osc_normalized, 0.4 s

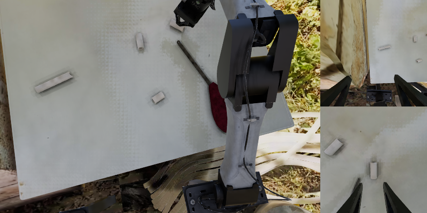R 511 -230 66, 24 27 -93, 72 -69 -2, 45. L 273 279 322, 50 2 -87, 3 -100 -1, 92. Camera 84 -84 669, 27 -4 -96, -19 -98 -2

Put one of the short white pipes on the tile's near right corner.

[0.051, 0.031, -0.146, -0.003, -0.012, -0.012, 0.03, 0.000, 0.000, 0.000, 0.000, 0.000, 0.000, -1.00]
